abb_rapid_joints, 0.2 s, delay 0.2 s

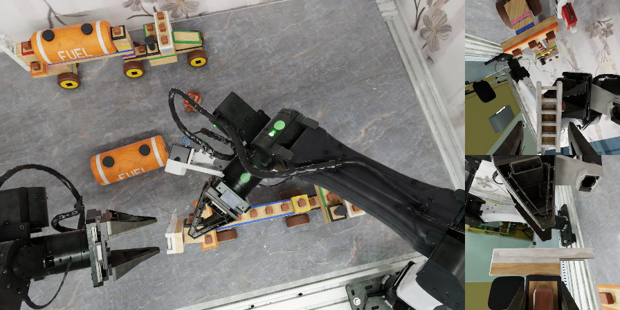R joints 37 109 85 -53 -75 -6, 205 56 217, -55 80 -25, 40 -1 -92, 31. L joints -4 75 52 -60 72 -72, 206 133 215, -2 -95 -32, 91 -15 40, 47. Camera 162 7 759, 26 -6 -96, -22 -98 0
T_ROB_R: MoveAbsJ [37.2,109.4,85.2,-53.2,-75.4,-6.1], vmax, fine, tool0;
T_ROB_R: g_MoveTo 30.8;
T_ROB_L: MoveAbsJ [-4.1,75.3,51.9,-60.1,71.8,-72.2], vmax, fine, tool0;
T_ROB_L: g_MoveTo 47.3;

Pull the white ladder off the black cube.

T_ROB_R: MoveAbsJ [37.1,109.7,85.1,-53.2,-75.1,-6.0], vmax, fine, tool0;
T_ROB_R: g_MoveTo 0.0;
T_ROB_L: MoveAbsJ [-4.4,74.5,51.8,-59.7,74.2,-73.9], vmax, fine, tool0;
T_ROB_L: g_MoveTo 46.7;
